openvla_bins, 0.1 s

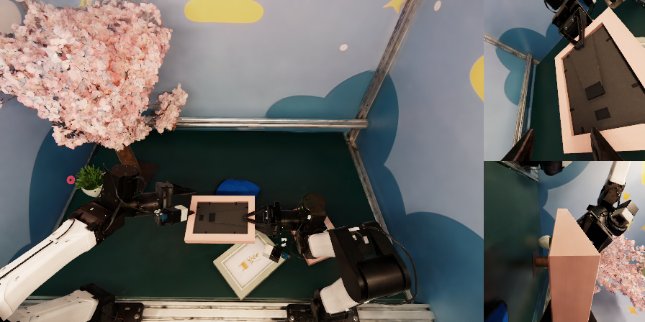R 17 169 754, -100 -1 0, 1 -64 -77, 19. L -145 113 733, 86 2 50, -9 99 13, 57. Camera 868, 0 -64 -77

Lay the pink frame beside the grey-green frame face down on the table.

128 128 128 128 128 128 0 134 127 130 114 125 129 154
